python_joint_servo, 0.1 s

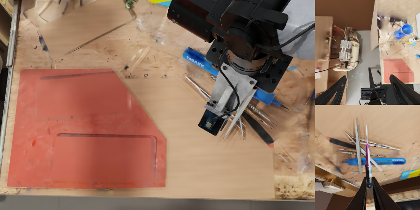R joints 56 120 98 -67 13 -93, 258 -83 73, 20 -11 -97, 52 86 1, 15. L joints 12 76 97 -83 6 11, 273 442 306, 48 0 -88, -1 -100 0, 95. Camera 0 8 702, 30 7 -95, 2 -100 -7
right.servo_j([0.978, 2.092, 1.707, -1.162, 0.230, -1.625])
right.gripper.move(0.015)
left.servo_j([0.216, 1.323, 1.688, -1.450, 0.108, 0.200])
left.gripper.move(0.095)

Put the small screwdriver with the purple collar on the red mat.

right.servo_j([0.977, 2.059, 1.713, -1.198, 0.230, -1.626])
right.gripper.move(0.010)
